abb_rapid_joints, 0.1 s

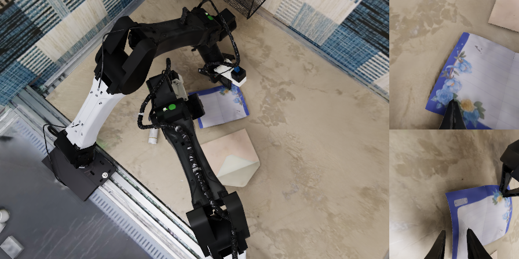R joints 62 146 126 -54 30 -2, 329 146 37, 54 -1 -84, 73 -50 47, 28. L joints -9 141 111 -56 43 87, 457 115 14, -7 -68 -73, -99 12 -1, 0. Camera 142 -2 771, 17 14 -98, 64 -77 1
T_ROB_R: MoveAbsJ [61.8,145.6,126.3,-54.2,29.5,-1.9], vmax, fine, tool0;
T_ROB_R: g_MoveTo 27.6;
T_ROB_L: MoveAbsJ [-8.6,141.4,111.2,-55.8,43.1,86.7], vmax, fine, tool0;
T_ROB_L: g_MoveTo 0.0;

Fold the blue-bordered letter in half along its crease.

T_ROB_R: MoveAbsJ [60.8,145.2,128.8,-56.8,35.5,-2.1], vmax, fine, tool0;
T_ROB_R: g_MoveTo 26.2;
T_ROB_L: MoveAbsJ [-8.6,142.0,111.5,-56.9,41.8,86.8], vmax, fine, tool0;
